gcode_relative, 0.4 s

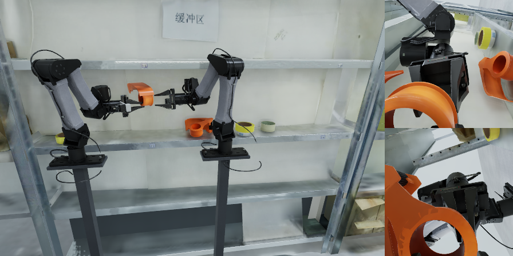R 227 -16 210, -3 100 -3, -31 -4 -95, 45. L 187 58 197, 4 -100 3, -14 -3 -99, 14. Camera -841 -55 435, 94 -12 -33, -13 -99 0

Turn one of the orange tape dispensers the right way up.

T1 G91 G1 X-3.6 Y0.0 Z-23.5 A-9.2 B-11.2 C-4.4 S46.4
T2 G91 G1 X6.9 Y26.1 Z-18.3 A5.6 B12.9 C7.1 S0.5
